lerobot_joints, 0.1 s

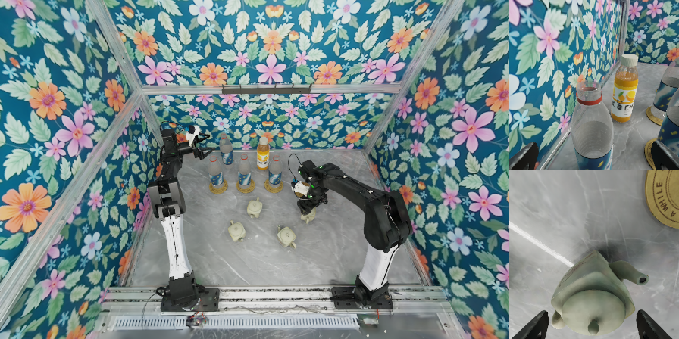R joints 23 109 85 -64 0 -14, 326 -161 84, 0 0 -100, 63 -78 0, 72. L joints 14 150 129 8 81 13, 618 284 198, 38 -92 -7, -92 -38 0, 92. Camera -107 71 888, 63 0 -78, -1 -100 -1
{"right_j1.pos": 23.3, "right_j2.pos": 109.3, "right_j3.pos": 84.6, "right_j4.pos": -64.3, "right_j5.pos": 0.0, "right_j6.pos": -14.4, "right_grip.pos": 78, "left_j1.pos": 13.9, "left_j2.pos": 149.8, "left_j3.pos": 128.7, "left_j4.pos": 7.7, "left_j5.pos": 80.5, "left_j6.pos": 13.2, "left_grip.pos": 99}

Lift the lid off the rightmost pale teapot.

{"right_j1.pos": 23.3, "right_j2.pos": 109.3, "right_j3.pos": 84.6, "right_j4.pos": -64.3, "right_j5.pos": 0.0, "right_j6.pos": -14.4, "right_grip.pos": 44, "left_j1.pos": 13.9, "left_j2.pos": 149.8, "left_j3.pos": 128.7, "left_j4.pos": 7.7, "left_j5.pos": 80.5, "left_j6.pos": 13.2, "left_grip.pos": 100}
